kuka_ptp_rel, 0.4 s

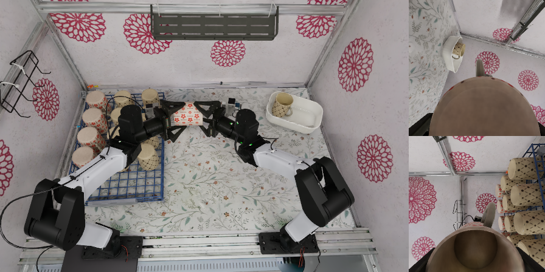R joints 30 95 54 38 -24 90, 392 1 262, 58 81 -4, -3 -2 -100, 81. L joints -19 86 52 21 36 -97, 380 57 259, 53 -83 -18, 30 -2 95, 91. Camera -104 0 913, 52 -2 -85, -3 -100 1

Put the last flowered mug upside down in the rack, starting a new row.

R: PTP_REL {A1 0.07, A2 -0.03, A3 -0.02, A4 0.03, A5 0.04, A6 0.01}
R: GRIP(39.5)
L: PTP_REL {A1 -0.07, A2 0.01, A3 0.11, A4 -0.22, A5 -0.21, A6 -0.15}
L: GRIP(50.2)
